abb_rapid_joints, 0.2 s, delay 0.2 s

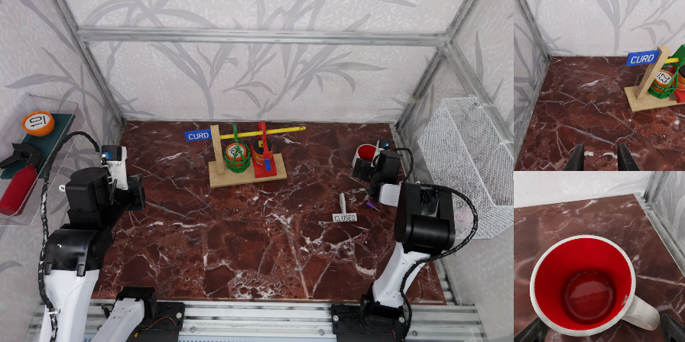R joints -10 110 54 23 2 0, 491 -397 70, 82 -18 -55, -21 -98 1, 95. L joints -2 43 64 -50 -1 -1, 246 302 334, 87 0 -49, 0 -100 0, 27. Camera -146 6 945, 57 0 -82, 2 -100 1
T_ROB_R: MoveAbsJ [-9.7,110.5,54.0,22.5,2.0,0.3], vmax, fine, tool0;
T_ROB_R: g_MoveTo 94.7;
T_ROB_L: MoveAbsJ [-1.5,43.2,64.1,-50.0,-1.5,-1.5], vmax, fine, tool0;
T_ROB_L: g_MoveTo 27.5;

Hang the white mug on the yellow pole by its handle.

T_ROB_R: MoveAbsJ [-9.5,112.4,56.7,20.0,1.6,1.0], vmax, fine, tool0;
T_ROB_R: g_MoveTo 95.8;
T_ROB_L: g_MoveTo 28.4;
